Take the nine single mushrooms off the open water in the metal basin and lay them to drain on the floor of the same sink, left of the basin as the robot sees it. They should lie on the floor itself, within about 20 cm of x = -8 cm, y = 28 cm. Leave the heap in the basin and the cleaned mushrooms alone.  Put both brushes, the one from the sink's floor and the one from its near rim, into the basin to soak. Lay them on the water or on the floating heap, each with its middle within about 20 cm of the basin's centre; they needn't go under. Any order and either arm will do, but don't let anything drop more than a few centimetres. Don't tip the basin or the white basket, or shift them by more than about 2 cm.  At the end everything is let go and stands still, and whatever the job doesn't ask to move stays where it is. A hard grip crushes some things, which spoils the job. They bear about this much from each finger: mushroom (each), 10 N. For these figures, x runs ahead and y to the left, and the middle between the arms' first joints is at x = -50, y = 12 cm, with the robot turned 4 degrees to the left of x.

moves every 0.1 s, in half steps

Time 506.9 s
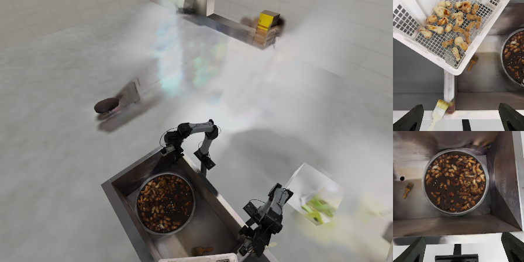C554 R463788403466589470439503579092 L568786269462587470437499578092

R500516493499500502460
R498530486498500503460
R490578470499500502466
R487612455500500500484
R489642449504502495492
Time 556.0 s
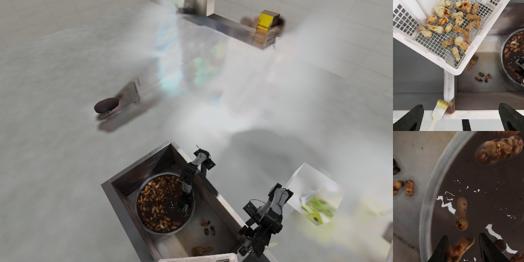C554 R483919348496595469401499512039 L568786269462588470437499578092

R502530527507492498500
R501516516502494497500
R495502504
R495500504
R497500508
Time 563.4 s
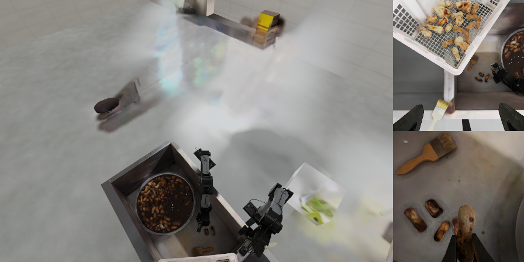C554 R514931317479592467408493539019 L568786269462588470437499578092

R468666496494546511500
R457648497496532509500
R457616500497518508500
R459596504501512506500
R460572510502508504500
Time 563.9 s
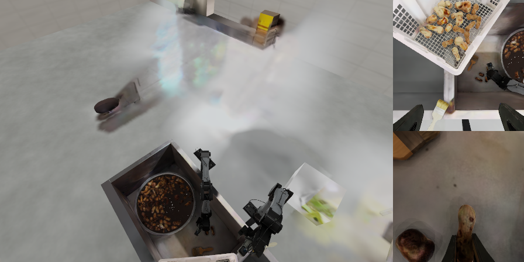C554 R511954313471590467415492552019 L568786269462588470437499578092

R463558512502506504500
R471544518504504505500
R477538523505504504500
R481534526505504504500
R481534526505504504500
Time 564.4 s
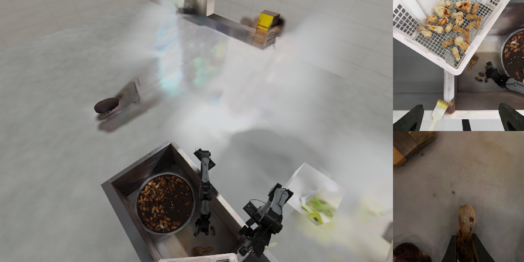C554 R509956311471589466416493553019 L568786269462588470437499578092

R479534527505502504500
R480534530506502505500
R483530530506502502500
R488516516
R494502501
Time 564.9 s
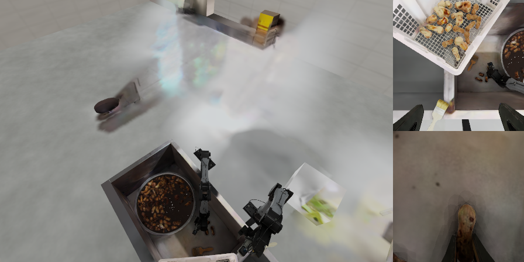C554 R507961316469590470417490555019 L568786269462588470437499578092

R499496492
R500496493
R500498493
R501498498
hold
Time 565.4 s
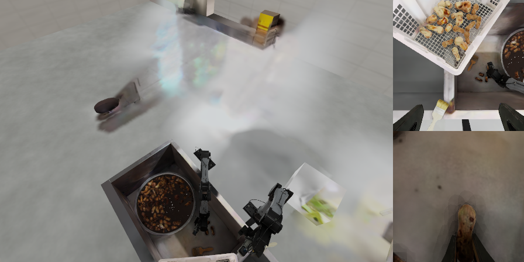C554 R507961315469590469417490554019 L568786269462588470437499578092

hold
hold
hold
R500500503500500500514
R500500503502500501512
R503470490497500500506
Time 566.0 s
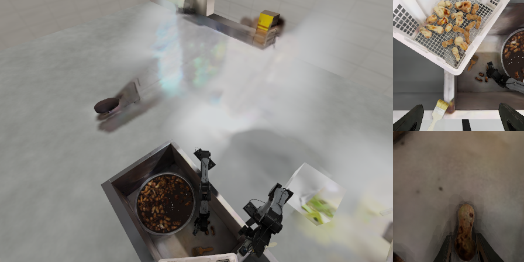C554 R507961315469590468417490554030 L568786269462588470437499578092

R505440474494500501500
R509404464493500500500
R515370444487500500500
R522332444483502500508
R527312458484504498508
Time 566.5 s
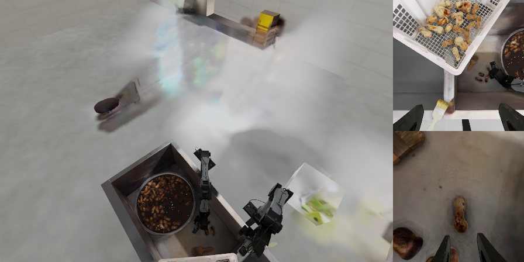C554 R507945317469590470417489554036 L568786269462588470437499578092

R522310494488510496500
R511318521489514492500
R479354561494522488500
R454384588494526485500
R425426606496530482500
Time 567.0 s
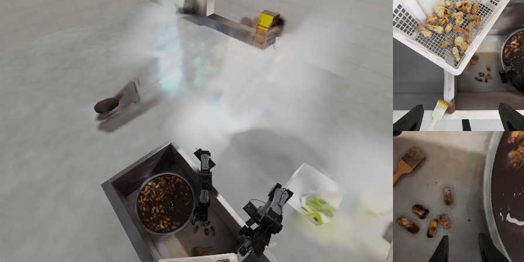C554 R504916330469591472422493562038 L568786269462588470437499578092

R408452618499532482500
R408482621500528480500
R411498621502522481500
R420508605499512484500
R427510590498504489500
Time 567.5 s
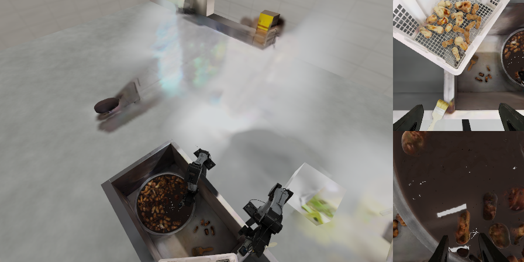C554 R482916359472594482438496578038 L568786269462588470437499578092

R443514562496496492500
R458526549498490493500
R482534527498488493500
R504544518502488491500
R515530506502490491500
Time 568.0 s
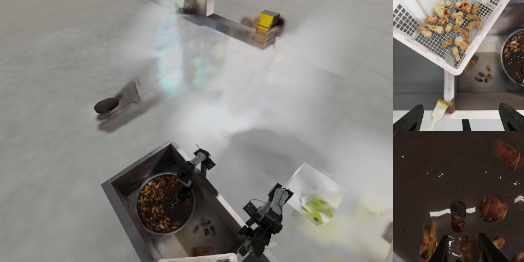C554 R473921368472594481438497578038 L568786269462588470437499578092

R511514496499494494500
R502504487495496496500
R502502487495498496500
R504502488496498495500
R504504491
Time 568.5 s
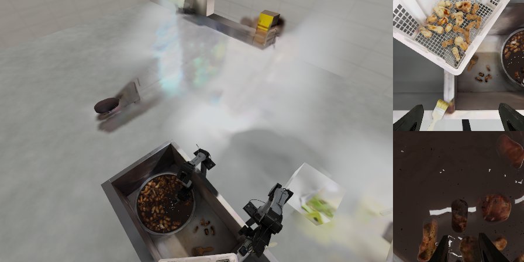C554 R473922367473594480437498577038 L568786269462588470437499578092

R505504494
R506504499
R504504501
hold
hold
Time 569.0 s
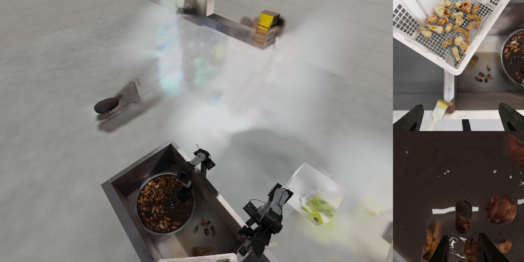C554 R473922366475595479436500577038 L568786269462588470437499578092

hold
hold
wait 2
R496514499
R492530497
R489546494
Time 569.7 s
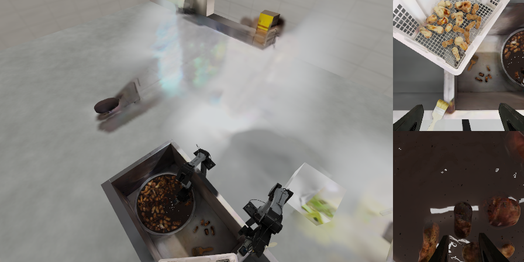C554 R473926366476595481436499577038 L568786269462588470437499578092

R486552489
R484542485
R486530485
R491512488
R493504490
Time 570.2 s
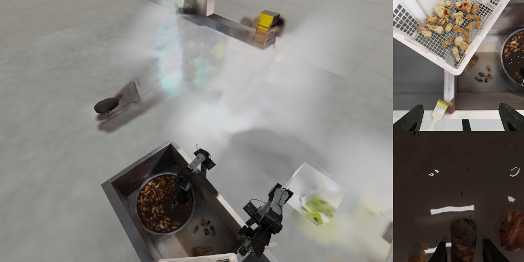C554 R471934366476595481436499577038 L568786269462588470437499578092

R496498492
R496498492
R498498493
R498498493
R498498496
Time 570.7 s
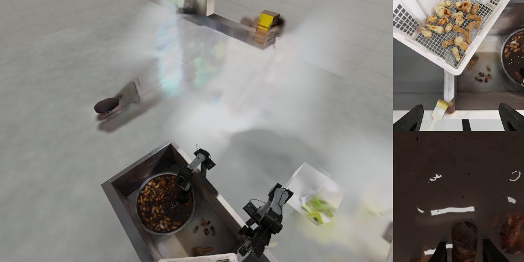C554 R471934365475595480436499577038 L568786269462588470437499578092

hold
R501498498499498502485
R500500500499500502485
R502500501500500500492
R504502505
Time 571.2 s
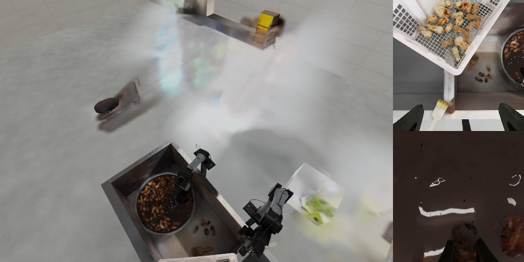C554 R470933364474594479436500577024 L568786269462588470437499578092

R504502505
R504502505
R504500505503500500494
R504500505503500500494
R503500502
hold
R497476490497500500500
R492450481495500504507
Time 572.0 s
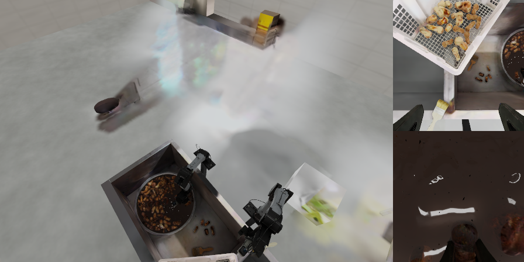C554 R471933365475595480436500577021 L568786269462588470437499578092

R498426476496500502500
R500406467495500504500
R499412459491500506500
R504428458492500504500
R503454472495502504500
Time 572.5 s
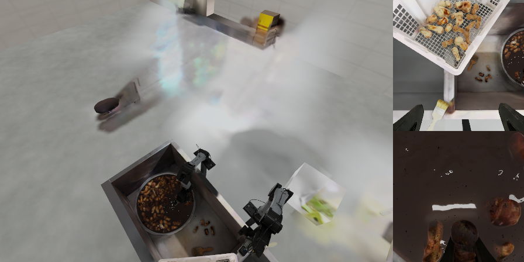C554 R474923365477596482435499576021 L568786269462588470437499578092

R497466478495504504500
R491470476494504505500
R488470473492504507500
R486470472492502507500
R486470472492502507500
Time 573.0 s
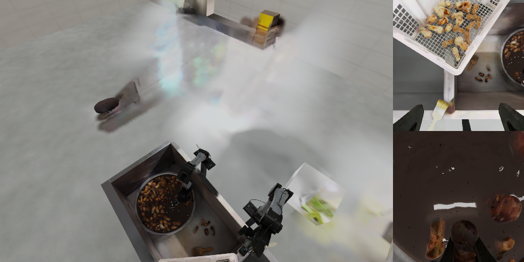C554 R475922364477596481435499576021 L568786269462588470437499578092

R487474475494502505500
R491486486
R494494495
R497498498
R498498496
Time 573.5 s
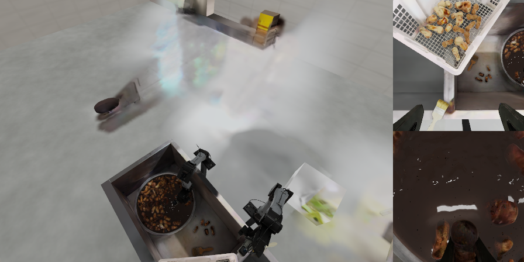C554 R473919363476595480436500577021 L568786269462588470437499578092

R498498496
R498498496
R498498496
R498498496
R498498496
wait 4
R505472484496500502500
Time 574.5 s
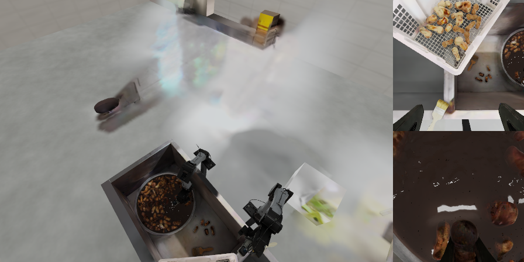C554 R473919362475595480436500577021 L568786269462588470437499578092

R511442466495500504500
R542420441493492502500
R572416432496486502500
R607454425501470498500
R622486419504458498500
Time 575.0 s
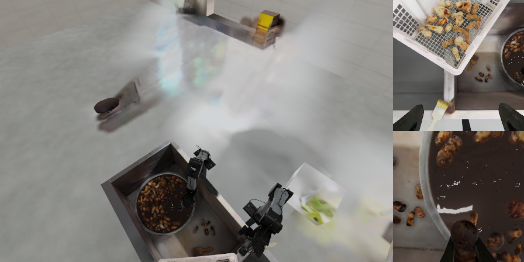C554 R487904348478594475426500567021 L568786269462588470437499578092

R621522406500442500500
R618546401497432500500
R610592411500422503500
R607626425501414506500
R590652438500414507500
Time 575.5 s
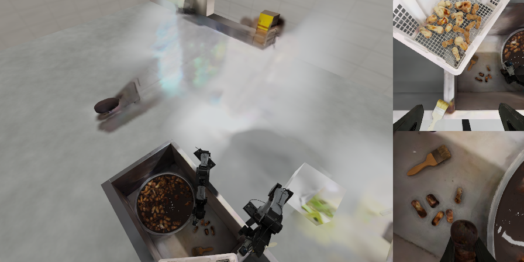C554 R509913322488591460404499528021 L568786269462588470437499578092

R575666444498416509500
R549678455498428509500
R531684466498438509500
R513672480501454506500
R501658488503468502500
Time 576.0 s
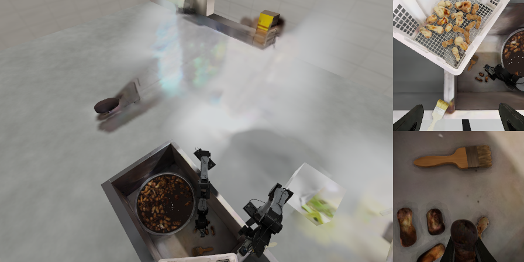C554 R516943308498588453401493492021 L568786269462588470437499578092

R497624500506480499500
R497600508504488498500
R494576515505492496500
R493566522505496496500
R494556531506496495500
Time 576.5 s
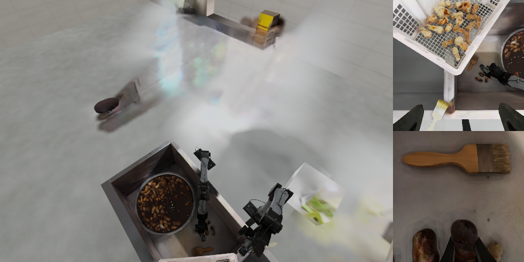C554 R516954302499587451401491486021 L568786269462588470437499578092

R495552539508496496500
R496550542509496494500
R495548544509498494500
R495548544509498494500
R495548544509498494500
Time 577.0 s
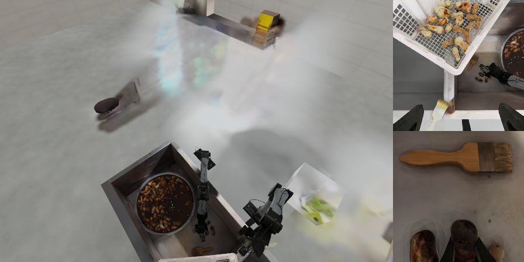C554 R516956303500588452401492486021 L568786269462588470437499578092

R497542540508498496500
R500524523
R504506505
R502496497
R501496496
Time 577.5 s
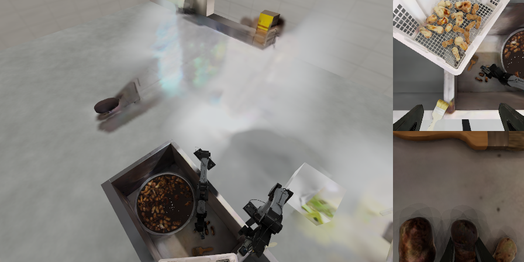C554 R516961307502589455401494485021 L568786269462588470437499578092

hold
R500496497
R500498497
hold
hold
R500498497
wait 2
R500498497500500500514
R498496499500500500513
R498472489496500502506 L500512503499500502460
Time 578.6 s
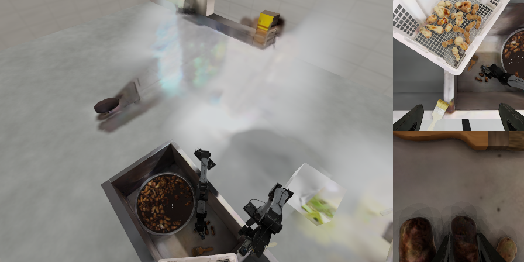C554 R516961307502589455401494485033 L568786269462587470437499578082

R499448479493500502500 L501526508495500504460
R502422481493500502500 L487568523498500503468
R505392471489500502500 L476598535499500502486
R510352480487500500500 L459624551504498498493
R517328500489500502500 L450638560505494494500
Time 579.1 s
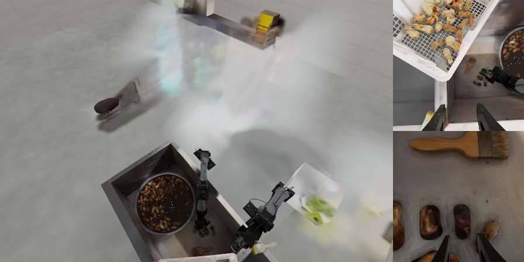C554 R516947311502588453401494485033 L561804275457585471441498581039

R514324528493502500500 L447642563506494492500
R516328545494504501500 L450644560504492491500
R501346568498512499500 L454642551503494490500
R488360586502522497500 L455644546501498488500
R460382603506534495500 L460652540502504487500
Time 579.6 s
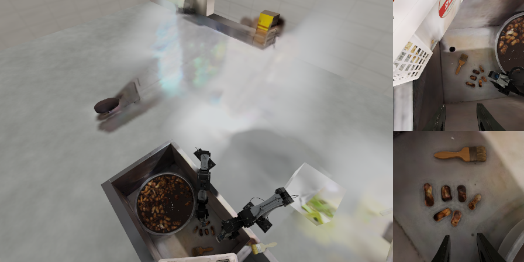C554 R517916326502589454401496488033 L546833287457587474445498584039

R437398610506546495500 L464656538502510484500
R406424617506560495500 L468660529502514484500
R393442622508568496500 L472664524502518484500
R389458627508574496500 L482668517500522483500
R386464627507576498500 L486670515502528481500
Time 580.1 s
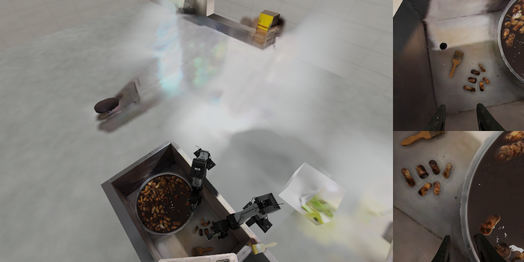C554 R499904352490593463403500526033 L536865291459588478453500588039

R383468625503578500500 L493670510503532482500
R381470623500580503500 L494670505504534485500
R382470626498578506500 L500668500504534485500
R385468629497574508500 L500666490502534487500
R388464631497566508500 L487656478502530494500
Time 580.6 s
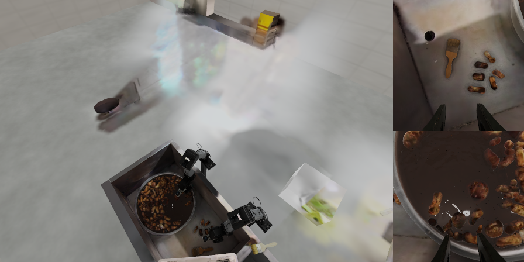C554 R475900379474593473429500570033 L534901290463592487469501595039

R391458631496560509500 L480650470501528498500
R394450630496548509500 L485652466502524497500
R402444629496536509500 L492652464502522497500
R420440622498518506500 L491640463500516500500
R437440613500504503500 L494628465499512502500
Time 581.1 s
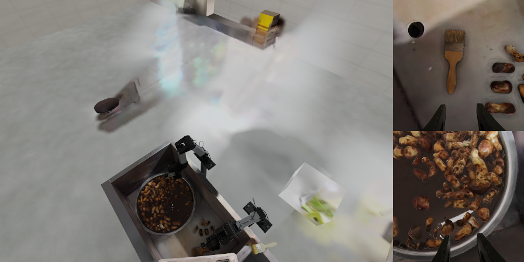C554 R454891408462591483459500591033 L531933282464593491478500597039

R455446589502494501500 L495606471500510503500
R458448569500488503500 L494588475502508501500
R466456545498486503500 L493562482502508501500
R475464533498488503500 L493546490502506501500
R485474514498488503500 L500528500502506501500
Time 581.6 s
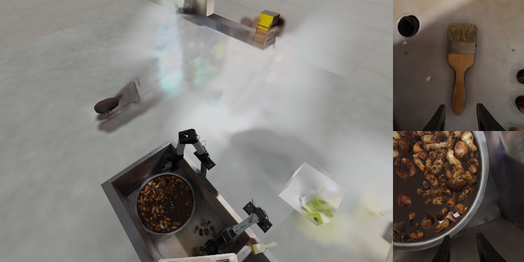C554 R448884422465592484459500591033 L529947277462592492479500598039

R489480502498490506500 L508520503
R491484496498494506500 L509514504
R492486497 L508512503
R492486497 L506510502
R494486498 L508510503
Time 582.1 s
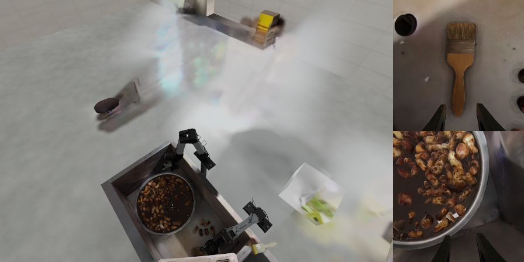C554 R447883422465592483456500590033 L529948277462592493480500598039

R494488498 L506508502
R498494499 L503506502
hold
hold
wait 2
L495518496
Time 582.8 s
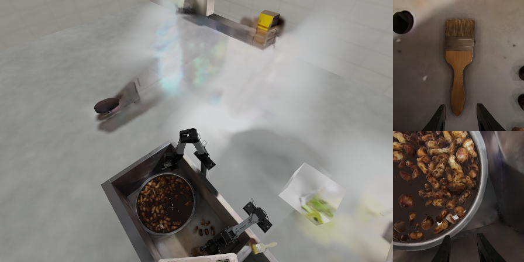C554 R447882422463591482456500590033 L530949278462592493482499598039

L490538493
L484560491500498497500
L482572494
L482560497
L486544499
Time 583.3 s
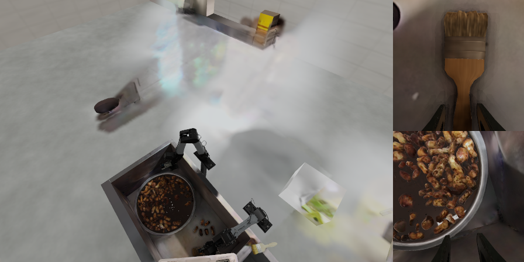C554 R447882422463591482456500590033 L526962275462592493482499598039

L493522500
L496508499
hold
L502504504
L503504502
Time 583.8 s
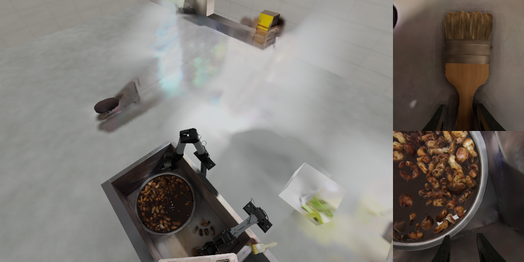C554 R447882422463591482456500590033 L525963275461592493482500598039

L505504504
L503502502
L503502502
L503502502500498497472
L503502502500498497472
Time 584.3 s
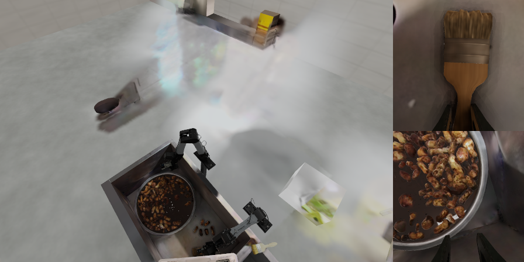C554 R447882422463591482456500590033 L525963275461592494481499598023

L503502502500498497487
L503502502498498499490
L503502502498498499490
L503502502500498497490
L491476496497500500490
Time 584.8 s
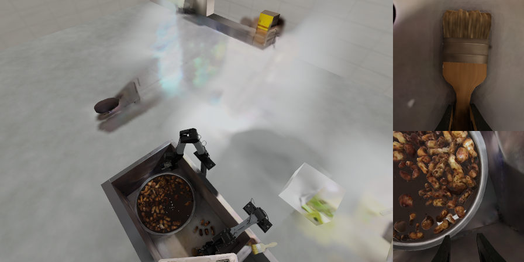C554 R447882422463591482456500590033 L525963275462592493480499598021

L477452490496500505490
L481432498
L476414505498500503490
L465412503498500506490
L459418501498500509490
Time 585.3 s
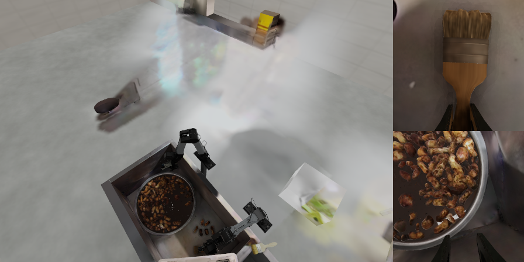C554 R447882422463591482456500590033 L528956279466594494480500598021

L464440495498500509490
L473458492498500509490
L476468489497500508490
L474466488497500508490
L471466485498500509490
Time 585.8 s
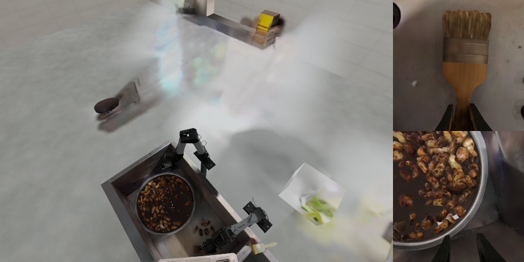C554 R447882422463591482456500590033 L528954280467594493480500598021

L470466487498500509490
L470468487498500509490
L477476490500500507490
L490490497
hold
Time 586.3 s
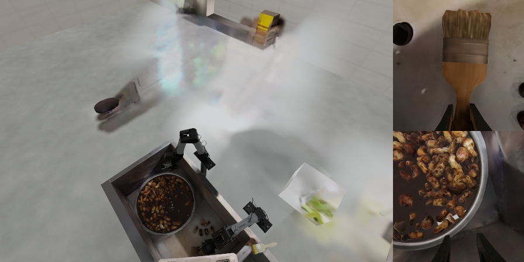C554 R447882422463591482456500590033 L523950278463593492480501598021

L504502505
L503502502
hold
hold
hold
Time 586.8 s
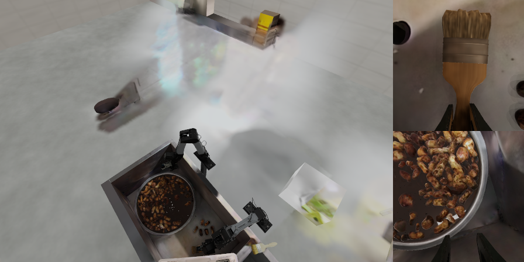C554 R447882422463591482456500590033 L524950278463593493480499598021

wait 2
L483470502498500503490
L465438503495500506490
L447400523497502508490
L430374540496506509490
L428370566496512505490
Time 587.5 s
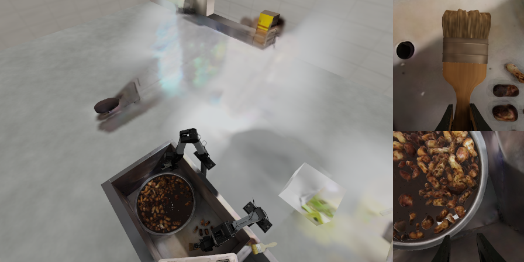C554 R447882422463591482456500590033 L516934283459591495484499599021

L434378580496516502490
L437396593497520500490
L435406596497524500490
L431422601497528500490
L420430602498530503490
